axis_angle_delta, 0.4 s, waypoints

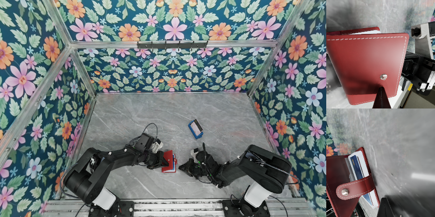R 189 -27 10, 29 74 -61, -25 -56 -79, 0. L 194 51 52, -6 -75 -66, -1 -66 75, 0. Camera -114 65 907, 62 0 -78, -1 -100 -1

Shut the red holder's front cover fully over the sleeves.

right position: -0.1 0.6 0.6; rotation: 0.62 -0.47 0.63 2.4
left position: 0.5 -0.6 -2.6; rotation: -0.37 -0.50 0.78 1.7
